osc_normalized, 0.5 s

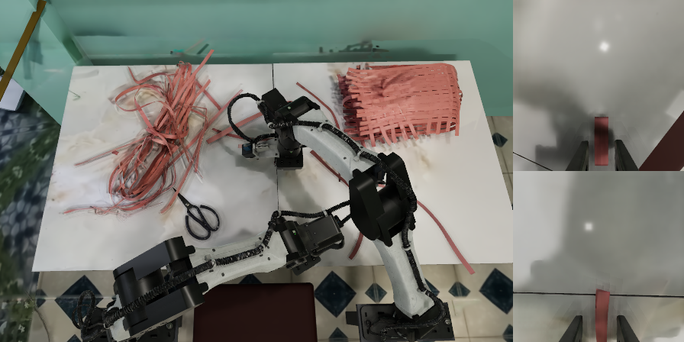R 396 -57 13, 0 1 -100, 100 0 0, 27. L 167 -79 18, 13 -21 -97, -87 -50 -1, 21. Camera 29 28 888, 36 -1 -93, -1 -100 0

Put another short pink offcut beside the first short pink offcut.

[-0.004, -0.003, 0.000, 0.001, 0.008, 0.000, 0.69, 0.000, 0.000, 0.000, 0.000, 0.000, 0.000, 0.58]
